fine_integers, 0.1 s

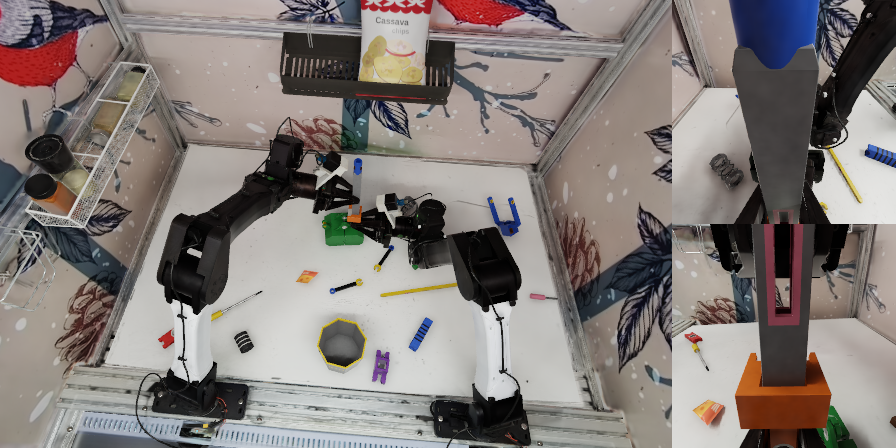R 426 -8 116, 3 100 1, 100 -3 -4, 16. L 430 3 218, -2 -98 -22, -100 1 3, 18. Camera -92 14 935, 53 3 -85, 8 -100 1
42632,-811,11607,-12442,-11573,-12113,1578,43032,255,21786,13711,-13507,10613,1786

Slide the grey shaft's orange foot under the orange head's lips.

42649,-855,11622,-12435,-11576,-12121,0,42924,-48,21736,13737,-13485,10771,0
